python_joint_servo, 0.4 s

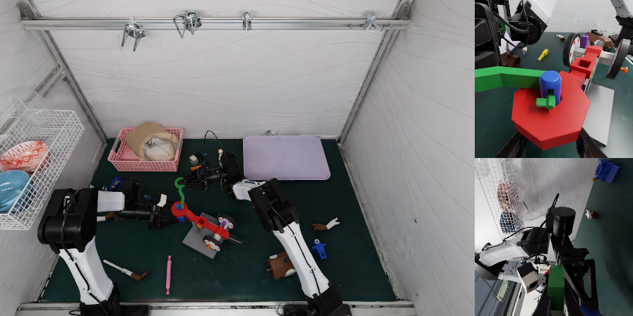R joints 35 150 102 54 -73 88, 407 132 135, -28 96 3, 11 6 -99, 12. L joints 4 113 53 -26 76 88, 311 155 77, 6 -97 -24, -100 -6 0, 48. Camera -125 -61 900, 65 -1 -76, -1 -100 0
right.servo_j([0.618, 2.612, 1.789, 0.943, -1.274, 1.529])
right.gripper.move(0.012)
left.servo_j([0.070, 1.964, 0.932, -0.447, 1.327, 1.538])
left.gripper.move(0.048)

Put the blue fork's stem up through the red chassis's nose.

right.servo_j([0.611, 2.666, 1.811, 1.081, -1.286, 1.749])
right.gripper.move(0.000)
left.servo_j([0.072, 1.969, 0.941, -0.480, 1.331, 1.565])
left.gripper.move(0.003)
